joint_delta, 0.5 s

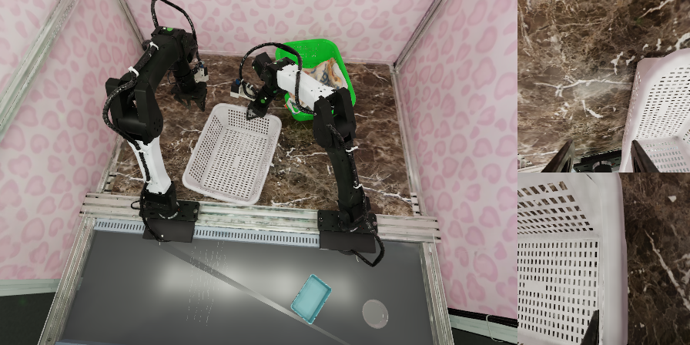R joints 36 134 118 -61 -29 -37, 358 58 82, -16 50 -85, 94 -18 -28, 11. L joints -6 110 104 -88 7 6, 338 241 146, -15 -11 -98, -20 -97 14, 52. Camera -191 -17 862, 38 3 -92, 7 -100 0

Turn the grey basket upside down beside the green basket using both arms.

R501502499496506501495 L423566527496516446499
